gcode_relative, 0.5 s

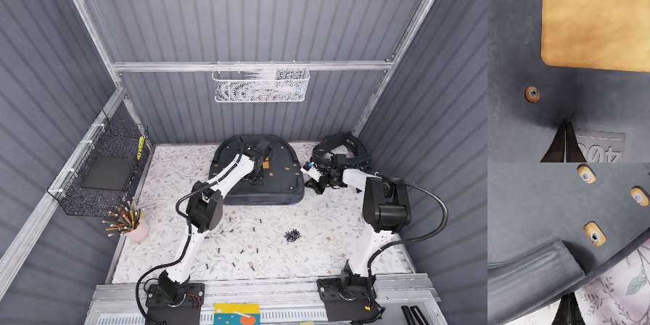R 428 -248 36, 36 54 -76, 81 -59 -4, 0. L 443 24 94, 36 4 -93, 3 -100 -3, 0. Camera -126 63 881, 64 -1 -77, -3 -100 -1

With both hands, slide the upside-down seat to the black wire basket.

T1 G91 G1 X-0.3 Y55.1 Z3.4 A1.5 B-0.5 C2.2 S0.0
T2 G91 G1 X-3.0 Y45.5 Z-2.7 A0.3 B1.2 C0.0 S0.0
